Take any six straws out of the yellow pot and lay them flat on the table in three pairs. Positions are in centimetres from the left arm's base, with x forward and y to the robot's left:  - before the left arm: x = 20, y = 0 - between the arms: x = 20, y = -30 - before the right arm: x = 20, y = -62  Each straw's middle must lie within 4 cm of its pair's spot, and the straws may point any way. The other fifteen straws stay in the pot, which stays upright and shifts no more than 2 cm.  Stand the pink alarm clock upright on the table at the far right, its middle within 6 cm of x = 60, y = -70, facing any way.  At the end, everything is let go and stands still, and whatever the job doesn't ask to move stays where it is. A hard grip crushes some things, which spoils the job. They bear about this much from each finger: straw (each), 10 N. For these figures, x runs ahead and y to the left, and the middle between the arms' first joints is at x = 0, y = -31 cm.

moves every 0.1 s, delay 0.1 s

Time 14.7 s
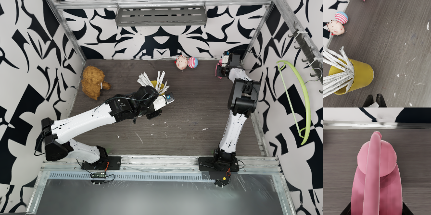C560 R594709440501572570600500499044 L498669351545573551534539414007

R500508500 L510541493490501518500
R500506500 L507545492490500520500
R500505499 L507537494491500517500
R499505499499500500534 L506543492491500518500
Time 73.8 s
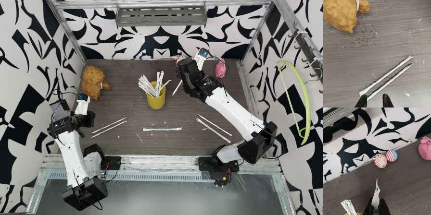C560 R531646388506544590593531479006 L411684347509577563599499486021

R478509480491475487500
R476512478491475487500
R474514477491475487500
R474515478492477488500
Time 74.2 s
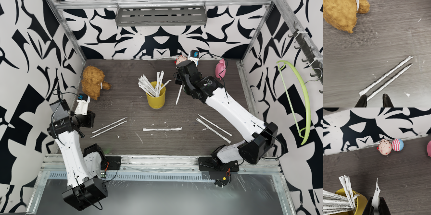C560 R525651384493554584599516498006 L411684347509577563599499486021

R476515480492480490500
R480514484494484492500
R483513487494486493500
R486510489496489495500
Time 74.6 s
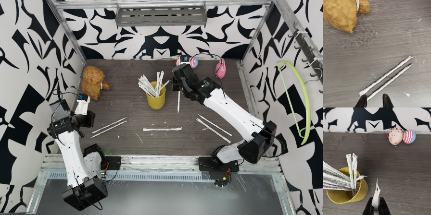C560 R519656380485562577599507514006 L411684347509577563599499486021

R487508490496490496500
R488506491497492497500
R491504493498494498500
R492502493499494499500
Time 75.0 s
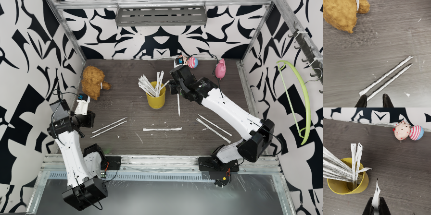C560 R516660378482566573598503521006 L411684347509577563599499486021

R492501493499494499500
R491503493498494499500
R491504493498495499500
R493503494499496499500
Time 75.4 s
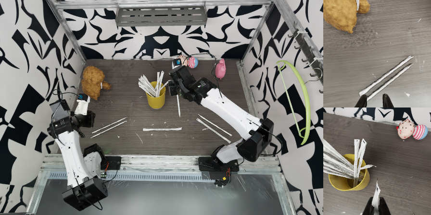C560 R515661377480567572597501525006 L411684347509577563599499486021

R494500495
R496498496
R497498496
R497498497
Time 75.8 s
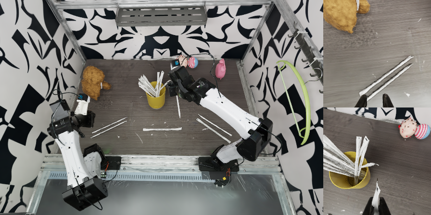C560 R514661377480568571596500527006 L411684347509577563599499486021

R497498497
R497498497
R498498498
R499498498
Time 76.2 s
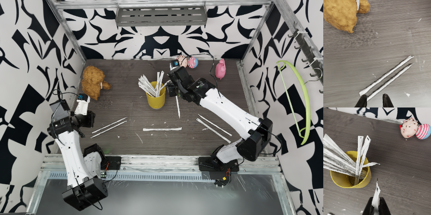C560 R514661376479568571596500528006 L411684347509577563599500486021

hold
hold
hold
hold
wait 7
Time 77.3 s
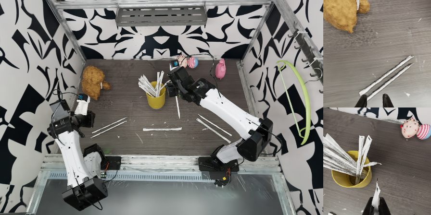C560 R514661376479567571596501528006 L411684347509577563599500486021

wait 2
R495506497498497498500
R490512494496493495500
R482522490493487491500
R477531487491482487500
R473538486489479485500
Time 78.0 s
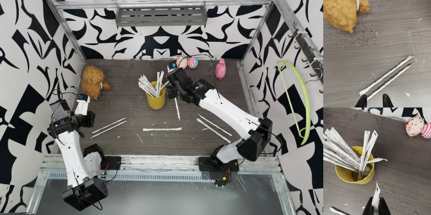C560 R510665373476572566593498536006 L411684347509577563599500486021

R472538485489477484500
R472536484490477484500
R472535484490476485500
R472536483490476484500
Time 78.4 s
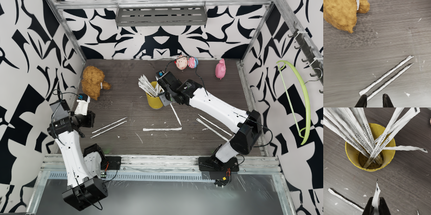C560 R501676368475582551582490556006 L411684347509577563599500486021

R474537483489476484500
R474538482489475484500
R475539481489475484500
R477539481489475484500
